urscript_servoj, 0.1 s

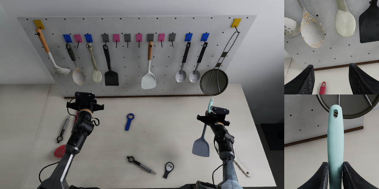R joints -15 69 -46 29 19 -24, 354 -366 251, 83 -6 -55, -17 -97 -16, 19. L joints -17 77 -70 43 37 -34, 402 261 363, 89 14 -44, 3 -97 -25, 43. Camera -115 23 1181, 54 -3 -84, -4 -100 1
servoj([-0.2647, 1.2059, -0.7948, 0.5107, 0.3363, -0.4199]) # right
rq_move(207) # right
servoj([-0.3027, 1.3418, -1.2189, 0.7493, 0.6421, -0.5895]) # left
rq_move(145) # left

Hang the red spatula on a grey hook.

servoj([-0.0718, 1.0947, -0.7389, 0.5402, 0.1231, -0.4605]) # right
rq_move(255) # right
servoj([-0.1905, 1.4092, -1.1829, 0.5671, 0.7653, -0.3482]) # left
rq_move(143) # left
